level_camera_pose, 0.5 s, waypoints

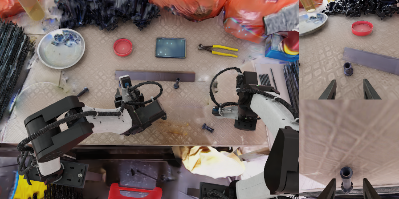R 366 831 210, 33 94 -9, 28 0 96, 41. L -83 810 332, -30 42 86, 95 6 30, 42. Camera 853, 1 94 34, 100 -1 0
R591708303533594491528500596041 L479703333470542586595506530042

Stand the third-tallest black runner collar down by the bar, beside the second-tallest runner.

R591709301532594490528500596000 L478698323484565574596528496042
